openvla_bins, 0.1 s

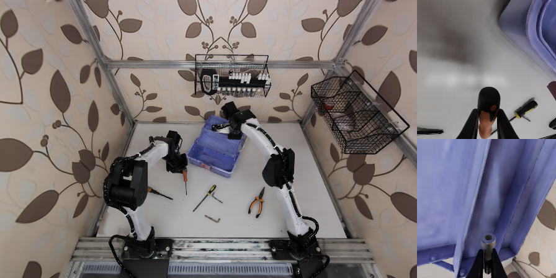R 138 -34 977, 9 17 98, 10 -98 16, 8. L -126 158 922, 31 57 76, 93 -34 -11, 21. Camera 885, -1 -64 -77

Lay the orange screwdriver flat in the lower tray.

128 128 128 128 128 128 2 128 128 128 128 128 128 39
